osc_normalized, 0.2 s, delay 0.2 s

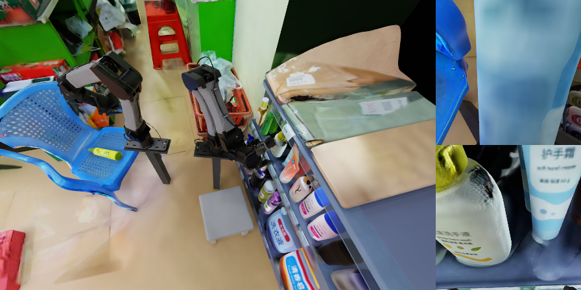R -33 -398 57, 34 -83 -45, -94 -33 -10, 71. L 111 292 120, 46 -33 -83, 29 -83 48, 35. Camera -498 -226 786, 56 6 -83, 10 -99 0

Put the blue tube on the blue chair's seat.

[-0.090, -0.022, 0.000, -0.032, 0.030, -0.082, -0.57, -0.111, 0.076, -0.055, 0.034, 0.102, 0.122, 0.39]
